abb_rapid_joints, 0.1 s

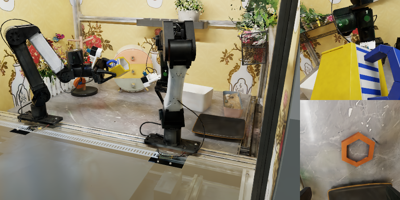R joints 25 67 53 -71 2 -65, 177 -230 133, 9 0 -100, 100 1 9, 94. L joints -40 74 14 66 41 15, 182 17 226, 17 -98 7, -93 -19 -33, 68. Camera -887 -568 528, 87 34 -34, 37 -93 0
T_ROB_R: MoveAbsJ [25.4,67.3,53.1,-71.1,2.1,-64.6], vmax, fine, tool0;
T_ROB_R: g_MoveTo 93.9;
T_ROB_L: MoveAbsJ [-39.5,74.2,14.0,66.1,41.0,15.0], vmax, fine, tool0;
T_ROB_L: g_MoveTo 67.7;

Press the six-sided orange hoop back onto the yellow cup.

T_ROB_R: MoveAbsJ [21.3,73.2,50.3,-65.6,-0.5,-69.5], vmax, fine, tool0;
T_ROB_R: g_MoveTo 94.2;
T_ROB_L: g_MoveTo 57.5;
